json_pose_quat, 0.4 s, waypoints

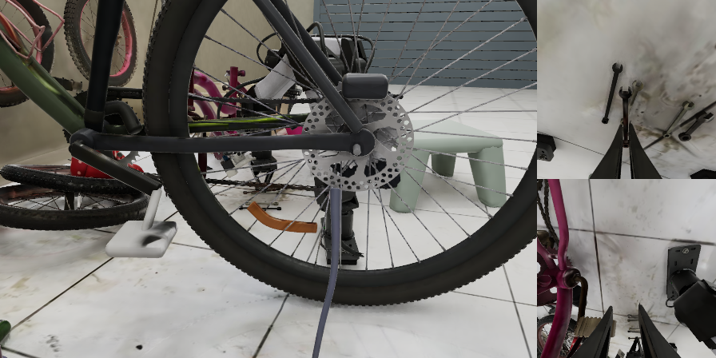R 137 -387 192, 14 1 -99, -97 20 -13, 30. L 189 67 54, -2 4 -100, 28 -96 -5, 6. Camera 118 1237 470, 4 -95 -32, -100 -5 0
{"right": {"position": [0.137, -0.387, 0.192], "rotation": [0.055, -0.630, 0.774, -0.040], "gripper": 0.030}, "left": {"position": [0.189, 0.067, 0.054], "rotation": [0.023, -0.990, -0.142, 0.009], "gripper": 0.006}}

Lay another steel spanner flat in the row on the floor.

{"right": {"position": [0.116, -0.439, 0.159], "rotation": [0.057, -0.512, 0.857, -0.023]}, "left": {"position": [0.178, 0.021, 0.037], "rotation": [0.008, -1.000, -0.017, 0.005], "gripper": 0.000}}
